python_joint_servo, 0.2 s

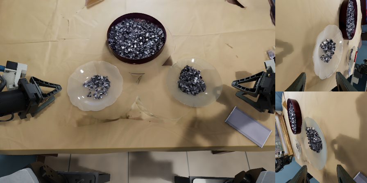R joints -37 96 50 -49 -52 -13, 275 -270 71, 43 67 -61, -24 -57 -79, 53. L joints 39 80 38 -43 49 6, 245 264 79, 52 -56 -65, 28 -61 74, 53. Camera 50 7 548, 40 3 -91, 3 -100 -2
right.servo_j([-0.645, 1.677, 0.867, -0.856, -0.910, -0.227])
right.gripper.move(0.053)
left.servo_j([0.676, 1.401, 0.667, -0.755, 0.858, 0.101])
left.gripper.move(0.053)

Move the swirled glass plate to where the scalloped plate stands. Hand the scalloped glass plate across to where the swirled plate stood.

right.servo_j([-0.659, 1.724, 0.857, -0.828, -0.979, -0.249])
right.gripper.move(0.052)
left.servo_j([0.701, 1.440, 0.642, -0.724, 0.932, 0.103])
left.gripper.move(0.052)
